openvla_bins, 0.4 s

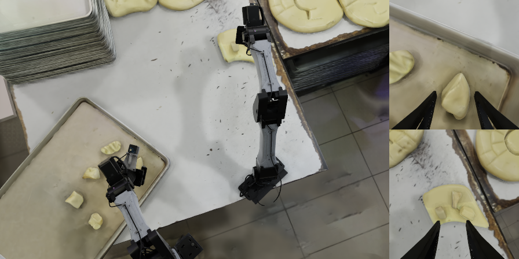R 209 -366 1424, 5 -24 97, 99 11 -2, 48. L -227 141 1383, 11 -27 96, 97 24 -5, 67. Camera 1459, 0 -21 -98

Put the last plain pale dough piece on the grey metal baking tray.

128 128 128 128 128 128 132 121 146 76 128 128 128 184
